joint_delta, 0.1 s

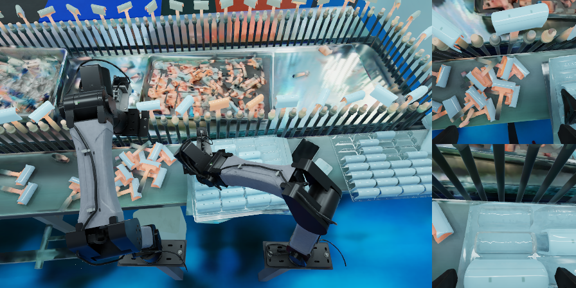R joints 58 98 66 -24 33 40, 293 76 124, 69 10 -71, 14 -99 0, 92. L joints 13 77 98 -83 8 11, 279 273 315, 47 -2 -89, 0 -100 2, 92. Camera -142 28 907, 53 1 -85, 2 -100 0

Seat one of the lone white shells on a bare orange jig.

R500499496497501500500
